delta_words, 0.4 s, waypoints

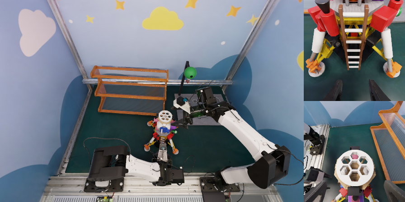R 124 605 403, -86 50 9, 11 1 99, 92. L 74 810 281, 8 56 82, 100 -2 -9, 44. Camera 882, 2 77 64, 100 -2 0

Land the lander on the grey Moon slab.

R left 3 up 5 away 1 tipaway 1 tipleft 1 open 1 L left 3 tipaway 1 tipleft 1 open 1
